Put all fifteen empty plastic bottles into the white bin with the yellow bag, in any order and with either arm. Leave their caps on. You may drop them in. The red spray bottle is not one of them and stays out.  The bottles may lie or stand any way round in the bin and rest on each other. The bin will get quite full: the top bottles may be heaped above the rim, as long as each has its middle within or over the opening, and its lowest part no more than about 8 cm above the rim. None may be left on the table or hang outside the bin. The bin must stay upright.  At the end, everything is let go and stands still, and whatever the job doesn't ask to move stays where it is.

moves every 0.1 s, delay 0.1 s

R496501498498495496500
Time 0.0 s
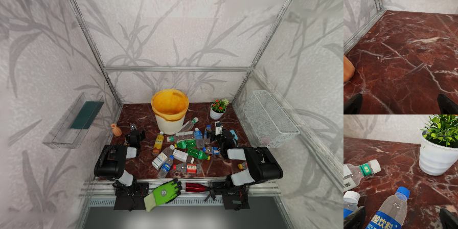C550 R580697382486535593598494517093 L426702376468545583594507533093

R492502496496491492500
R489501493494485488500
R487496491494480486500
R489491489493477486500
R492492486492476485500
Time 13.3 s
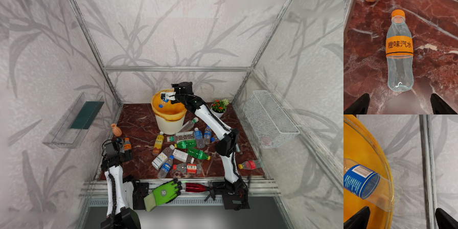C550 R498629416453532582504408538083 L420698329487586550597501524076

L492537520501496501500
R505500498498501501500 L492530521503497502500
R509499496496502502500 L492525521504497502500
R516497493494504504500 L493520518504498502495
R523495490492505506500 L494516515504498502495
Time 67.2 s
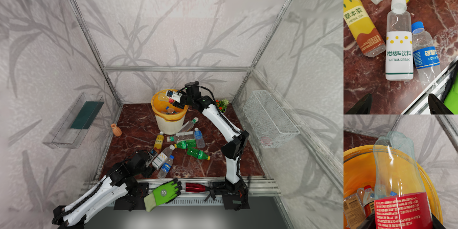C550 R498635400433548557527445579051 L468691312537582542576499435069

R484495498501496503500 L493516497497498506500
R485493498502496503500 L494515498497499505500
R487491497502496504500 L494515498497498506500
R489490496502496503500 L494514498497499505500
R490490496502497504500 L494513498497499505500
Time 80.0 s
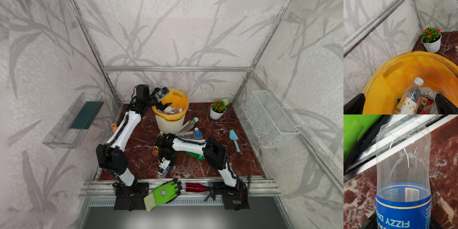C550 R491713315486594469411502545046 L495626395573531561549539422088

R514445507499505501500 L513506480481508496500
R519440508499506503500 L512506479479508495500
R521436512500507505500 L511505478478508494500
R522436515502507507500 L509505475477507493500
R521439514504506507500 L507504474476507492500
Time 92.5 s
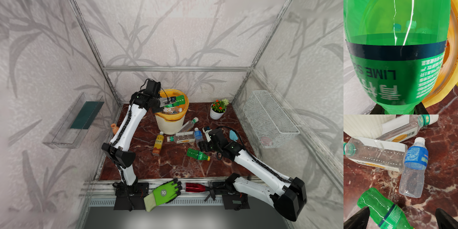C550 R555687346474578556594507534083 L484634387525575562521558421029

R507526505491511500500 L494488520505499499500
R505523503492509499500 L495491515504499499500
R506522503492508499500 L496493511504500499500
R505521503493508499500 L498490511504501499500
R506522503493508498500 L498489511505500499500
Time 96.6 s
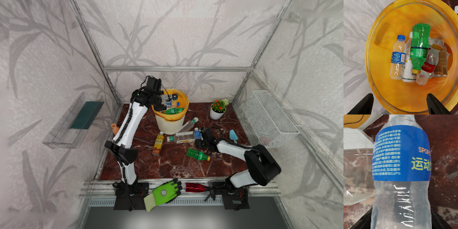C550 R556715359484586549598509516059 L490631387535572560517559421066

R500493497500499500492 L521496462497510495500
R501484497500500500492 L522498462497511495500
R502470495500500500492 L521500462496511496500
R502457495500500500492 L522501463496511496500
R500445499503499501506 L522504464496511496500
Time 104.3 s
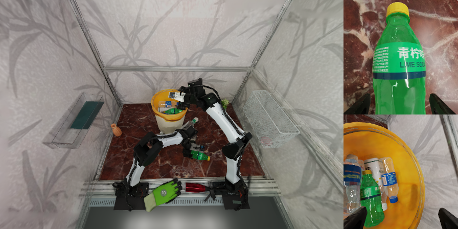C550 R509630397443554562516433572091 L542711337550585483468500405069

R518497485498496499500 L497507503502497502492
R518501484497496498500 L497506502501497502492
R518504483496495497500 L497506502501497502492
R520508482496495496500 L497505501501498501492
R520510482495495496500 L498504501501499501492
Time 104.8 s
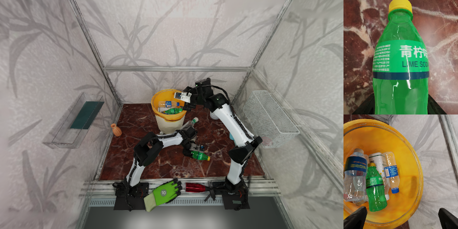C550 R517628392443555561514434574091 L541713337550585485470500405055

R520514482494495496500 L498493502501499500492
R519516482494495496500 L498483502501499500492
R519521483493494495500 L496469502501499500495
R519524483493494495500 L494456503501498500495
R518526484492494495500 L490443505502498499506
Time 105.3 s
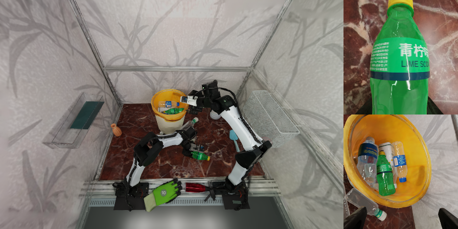C550 R526632387444561556510438578091 L540712337547587484471498404053

R517528484492494495500 L489434507503498496500
R516529484491494496495 L484433509503497495500
R515531484491494496495 L478438510503497495500
R515532485490494496500 L474443511504497495500
R514533485490493496500 L473444509505498495500
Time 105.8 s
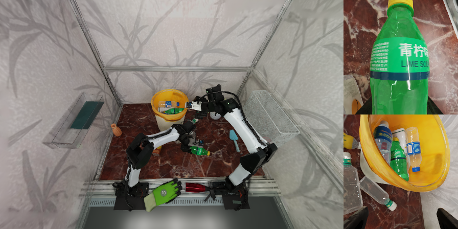C550 R533642383447569549505445583087 L535694340550586489476502403053

R513534486489493496500 L473444509507498494500
R513536485488493496500 L473444510508499493500
R511536485488493497500 L471445511510499492500
R511537484487493497500 L470447511511499492500
R510537484487494498500 L470448510512498491500
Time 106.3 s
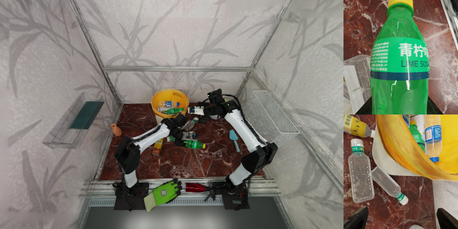C550 R539655380449577538499456590087 L523676346557582501482513403053

R509537485487494498500 L469451509512498492500
R508538486486493498500 L467455509512498492500
R508538486485493499500 L467458509513498493500
R507541487484493499500 L467460508514498494500
R506547487482494499500 L468459508515498494500
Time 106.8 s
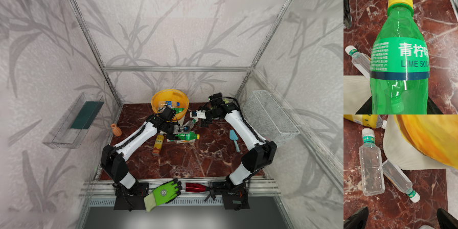C550 R543663377450581530496463593087 L513663350562577515489527404053

R505549487482494499500 L467459509516498494500
R504547487482494499500 L466460510516497494500
R504544487482494500500 L466461511517496495500
R503542487482494501500 L467461511517496495500
R503542485482494501500 L468460513518496496500
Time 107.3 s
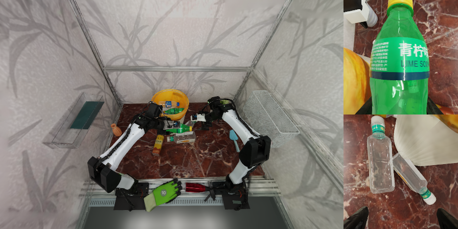C550 R546675377451585518493475597087 L499650355564570532498543410053

R503541484482494501500 L468459514519495497500
R502538484483494502500 L469459516520495497500
R502537485483495502500 L468456518521494498500
R501536484483495502500 L467454521521493499500
R501533484484495502500 L469455521520493500500
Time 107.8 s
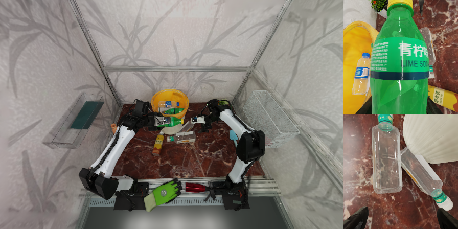C550 R547685376451587508490485598087 L486642362560564548507556417053

R500527483485496502500 L478459517518495499500
R500524483486496502500 L481462514517496500500
R500523484487496503500 L483464513516496500500
R500523484486497503500 L483463513516496500500
R500522484487497502500 L486465510515497500500
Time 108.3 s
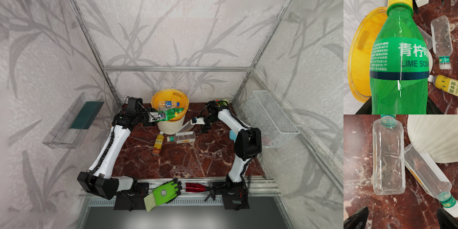C550 R547690377451587504488489599087 L478637367555560558512563424053

R500521483487497502500 L488468509514498500500
R500520483487497502500 L489469509513498501500
R500521483487497502500 L489469509513498501500
R500520483487497502500 L491470508512498501500
R500519483487497502500 L492474508511498501500
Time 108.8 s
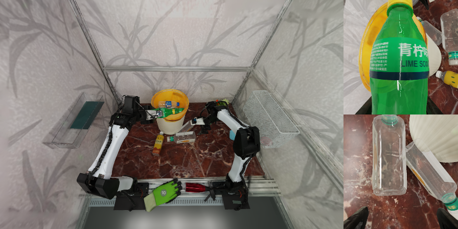C550 R547692377451587501487491599087 L475634369552558563513567427053

R500518483487498502500 L491476509511498501500
R500518483487498503500 L490477511510498501500
R500516483488498503500 L491477510510498500500
R500515483488498503500 L494477508510499500500
R500515483488498502500 L497478506509499499500
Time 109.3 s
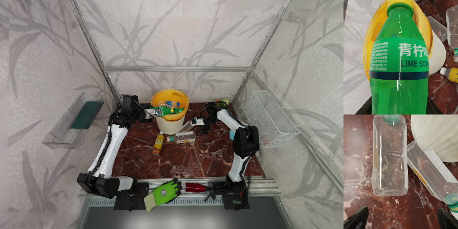C550 R548693376450587500487492599087 L473633371549558565513569429053

R500515483488498502500 L497479505509500499500
R500515483488498502500 L497479505508500499500
R500513485490498502500 L497479505508500499500
R500507488493499501500 L498481504507500499500
R499502492496499501500 L500486502506500499500
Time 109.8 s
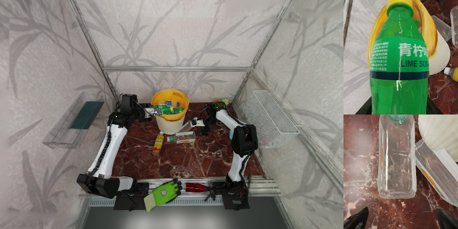C550 R548697373449586492485501599087 L472630372549554568514572432053

R499500496 L500492500503501500500
R500500499 L500496498
L500497498
L501499497
L501499497
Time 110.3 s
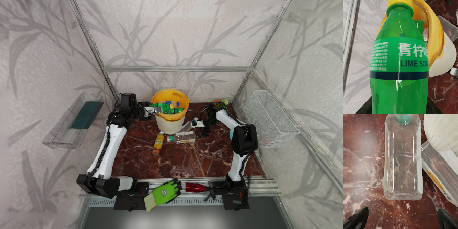C550 R547697372449585490485503599087 L472628373549552570514574435053

L500499497
L500499498
L500499498
hold
L500501498
L500502498
L500502499
L500502499
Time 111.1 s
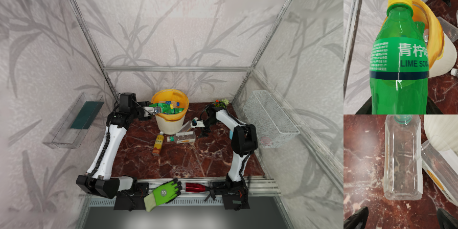C550 R547697372449585490485503599087 L472627373550552570514575435053

hold
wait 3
R496505501 L503501509
R492511500501499499500 L506500518498500499500
R486521499 L511501531
R483529498 L514505541495500499500
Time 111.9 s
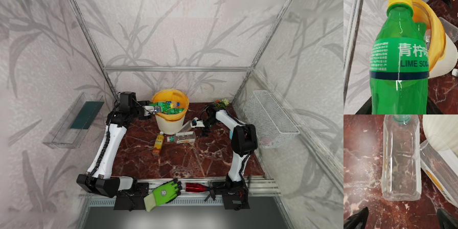C550 R547699372448585490485502599087 L473625376550551570514575436053

R478533497 L516511545494500499500
R477533499 L519511545494500498500
R480528501 L520511542494500498500
R483525502503501499500 L520512541494499497500
R486520503503501499495 L520514542494499497500
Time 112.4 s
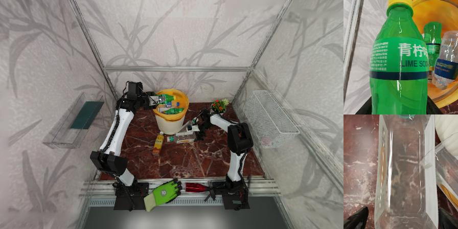C550 R540711370449585488483504599086 L479626395551553568515572432053

R488517502503501499495 L519518541494499497500
R491511502502501499492 L519521541494499498500
R494507501502501498492 L518524540494499498500
R496504501501501498492 L516525536494499498500
R498503499501500498492 L514527532494499498500
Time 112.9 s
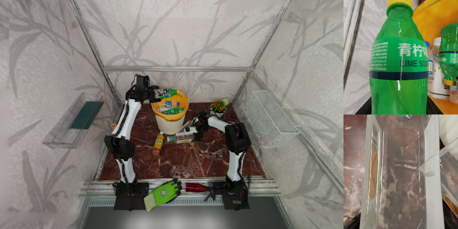C550 R537714371448585490484502599074 L484630410552553567517570431053

R498504498500500498492 L511527524493499499500
R498504499500500498492 L509526519494499499500
R499503498500500498492 L507521511495499499500
R499503499500500498492 L506517506496499499500
R502494498500501499492 L506513504496500499538
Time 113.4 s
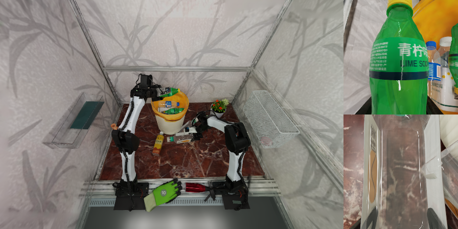C550 R537714370449585490484502599061 L485635416551555566518568429053

R505485496500501499492 L506513504497500500538
R508473492500501499492 L506513504497500500523
R512460488500502499506 L506514504496500500500
R514450485502502500500 L505514504497500500500
R513446484504502501500 L504511504
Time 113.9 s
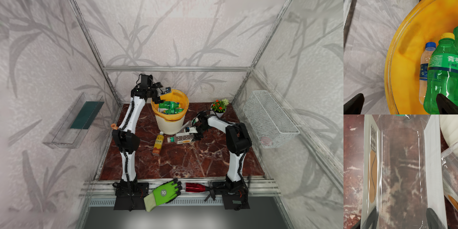C550 R538709368451586490485503599060 L486637417552556565518567428090

R512449485504502501500 L502499495498498498500
R513455485503502500500 L501489487498497497500
R512460488503503500500 L499482475496495495500
R512460491505503500500 L495472464496493493500
R511459495507503501500 L490466453495490492495
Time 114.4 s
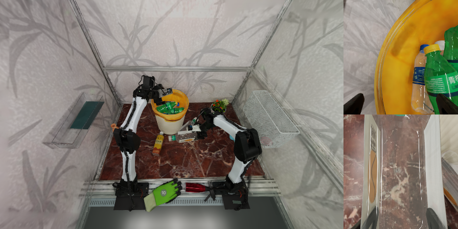C550 R541695363451587494485498599060 L488640414552559562523560423090

R510457497508503501500 L487462448494488491495
R509457500509503501500 L486468448493486491492
R507457501511503501500 L486480449490485491492
R506456503513502501500 L484494450487483491492
R505455502514502501500 L483500451487482491495
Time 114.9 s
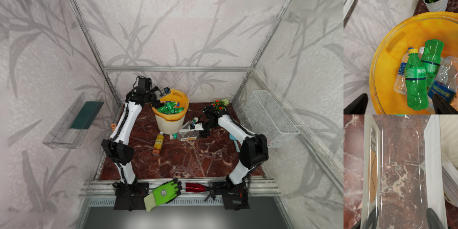C550 R543686362452588502488491599060 L485630395550559563541548422078

R504454502515502501500 L482504452487481491500
R504455502515502502500 L482505453488480491500
R503455501516501502500 L482509456488479491500
R501454501517501502500 L482515459488479492500
R499454500519500502500 L482521462488478493500
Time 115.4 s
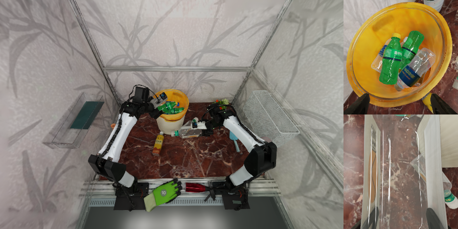C550 R545675361453587515489477597060 L480636376543566562563527427076

R499453501520501503500 L482525465489478493500
R499452502521501503500 L483527468490478494500
R499454503520501503500 L484527472491478494500
R498456503520501504500 L486526476493478495500
R497456504520501504500 L486528478494478495500
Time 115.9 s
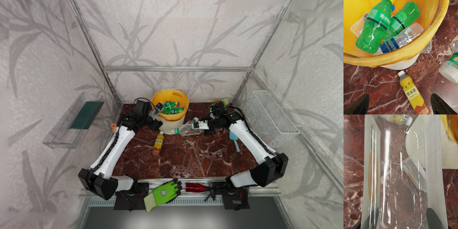C550 R545664360453583528489463592060 L476649363534574558579511439076

R496454505521501505500 L487529480495479496500
R494453505521501506500 L487530481496479496500
R493453506521502506500 L489530483497480497500
R493452507521502506500 L489531484498481497500
R493451509521503507500 L490532486498482498500
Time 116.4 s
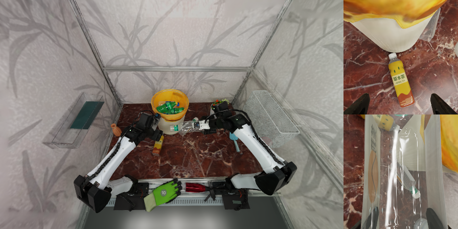C550 R543654360451577541489448584060 L475665352525580555590501456076

R493450511521504508500 L490533486499482499500
R493448514521504508500 L491533487499483500500
R493446515521504509500 L490533487500484500500
R494445516520505509500 L489533487500486501500
R494443516520505510500 L489531488500488501500
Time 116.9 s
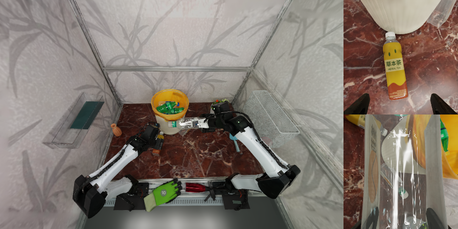C550 R540648363450570551493438578060 L474681344517584552596498471076

R495447513518504509500 L490520493502490501500
R496451513517504509500 L491516495502492502500
R497453512516504508500 L492514496503493502500
R497454512515504508500 L491515494502494503500
R497455510515503508500 L490512496502495503500
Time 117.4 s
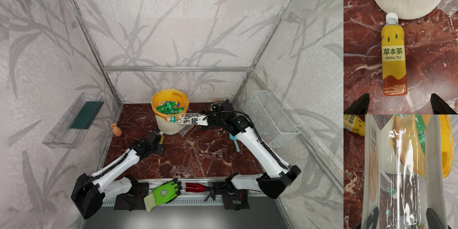C550 R539642366451564558497432573060 L473690340513586550598498478076

R496457511514503508500 L491509498502495503500
R496459511513503508500 L491507499503495503500
R496458511513503508500 L492509498502496503500
R497460511513502508500 L491508498502496504500
R497461510513502508500 L490508498502496504500
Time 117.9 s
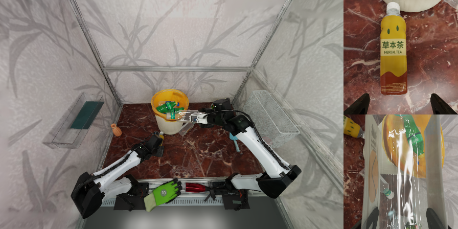C550 R538638367451561562500429570060 L473694338512586550598497482076

R497462510512502507500 L490509497502497504500
R497462510512502507500 L490511497501497505500
R497463509512502507500 L490508498501497505500
R498464507512502507500 L491504500502498504500
R498465507511501507500 L490504500502498504500
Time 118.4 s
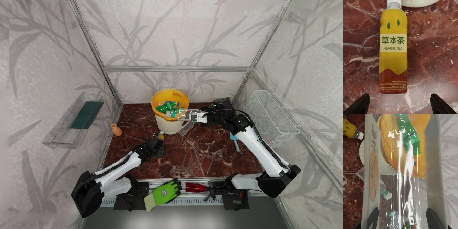C550 R538637369451560563501428569060 L473696337511586549599497483076

R498465506511501507500 L490504500502498504500
R498466506511501507500 L490504500502498505500
R499469505510501506500 L490503500502499504500
R500476503508501505500 L492502500502499504500
R501484501505501503500 L494500500
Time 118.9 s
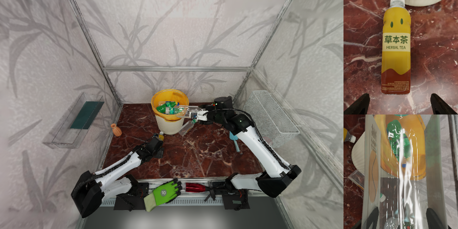C550 R537631371449553568505423564060 L471697337508586550599500485076

R501490499503500502500 L497498501
R501494499
R501498499
hold
hold
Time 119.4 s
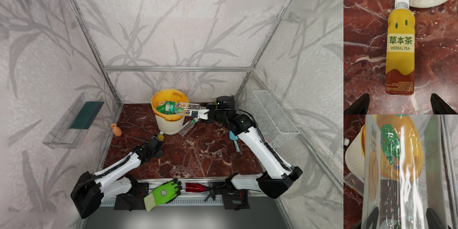C550 R537628371448550569507421561060 L471696337506585552599501486076

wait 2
R500502499
R500502499
R500502499
R499502499
R499502499
R499502499
R494502508 L500507503499501500500
R488502517498499499500 L500513506499502499500
R480502529497498499500 L501523512
R475505538496497499500 L504529518499502499500
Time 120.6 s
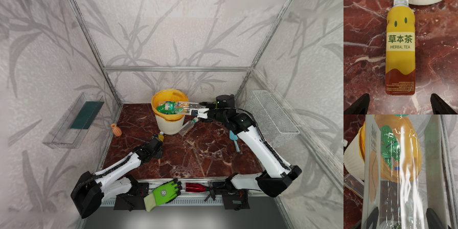C550 R534626374447549570507421561060 L470699338506586550599503484076

R474510539495497499500 L508530522500502498500
R474511538495496499500 L511528525502502496500
R475510537495496500500 L511523525504501495500
R476510537496496500500 L511520524504501495500
R477513537496496500500 L510514522504501495495
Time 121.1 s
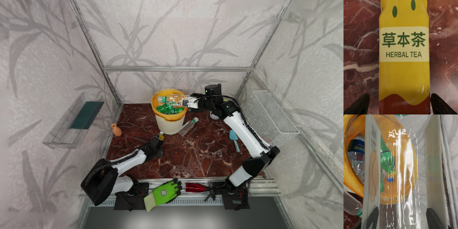C550 R523626390443549566506422563060 L470712343505588547598504482076

R478515538496497500500 L509511519504501495495
R478517538496497500500 L507506514503500496492
R479519537496497500500 L505503510502500497492
R484519529496497500500 L504501507502500497492
R489519522496497499500 L503501506501500497492
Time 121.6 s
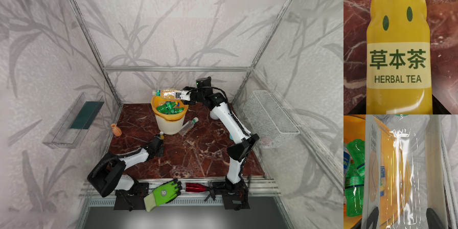C550 R513627404439547564506422563060 L472715347507587550598503481063

R495518512496498498500 L502502505501499498492
R498514507497499498500 L501502504500499498492
R500514504496499498534 L501502503500499498492
R501514504496500498534 L501501502500500499492
R501514504497500498519 L501501501500500499492
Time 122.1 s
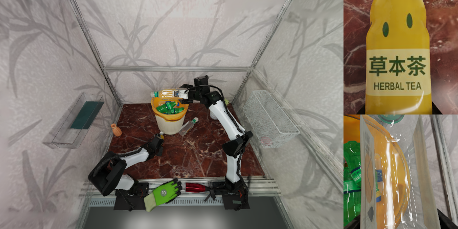C550 R511627406438547563505423563092 L472715348508586550598501482048

R501517505496500497500 L500501500500500500492
R501517505496500497500 L500501499500500500492
R500516504496500498500 L500501499500500500492
R500509501 L499501499500500500495
R500501499 L499501499499500500506
